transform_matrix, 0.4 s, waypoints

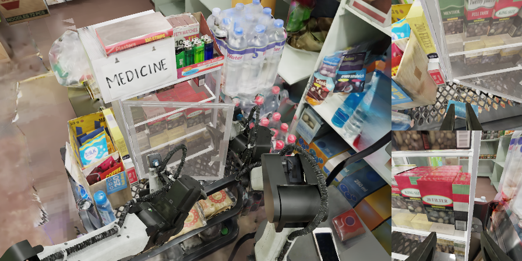R 421 -252 162, 94 32 -8, 32 -95 -2, 54. L 289 -32 156, 89 2 -46, 0 -100 -3, 13. Camera -127 -4 855, 60 -20 -77, -30 -95 1
right matrix: 0.082 0.325 0.942 0.421 0.012 -0.946 0.325 -0.252 0.997 -0.015 -0.081 0.162; gripper: 0.054
left matrix: 0.463 0.000 0.886 0.289 -0.030 -0.999 0.016 -0.032 0.886 -0.034 -0.463 0.156; gripper: 0.013

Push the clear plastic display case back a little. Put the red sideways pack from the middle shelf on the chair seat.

right matrix: 0.069 0.282 0.957 0.412 0.009 -0.959 0.282 -0.258 0.998 -0.011 -0.069 0.163
left matrix: 0.608 -0.115 0.786 0.267 -0.094 -0.993 -0.073 -0.029 0.788 -0.029 -0.615 0.144; gripper: 0.048
